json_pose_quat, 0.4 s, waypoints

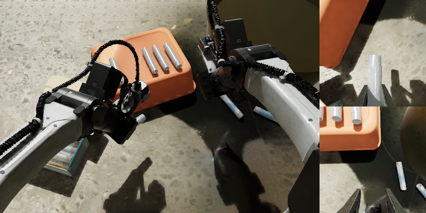R 399 -143 156, 42 11 -90, 34 -94 4, 38. L 299 74 121, 28 -34 -90, -68 -73 6, 20. Camera 0 4 720, 51 -2 -86, -1 -100 1
{"right": {"position": [0.399, -0.143, 0.156], "rotation": [0.019, -0.960, -0.170, -0.222], "gripper": 0.038}, "left": {"position": [0.299, 0.074, 0.121], "rotation": [0.108, 0.908, -0.353, 0.197], "gripper": 0.020}}

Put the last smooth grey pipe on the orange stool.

{"right": {"position": [0.302, -0.209, 0.167], "rotation": [0.025, -0.967, -0.190, -0.166], "gripper": 0.039}, "left": {"position": [0.353, 0.114, 0.168], "rotation": [0.038, 0.961, -0.181, 0.204], "gripper": 0.000}}
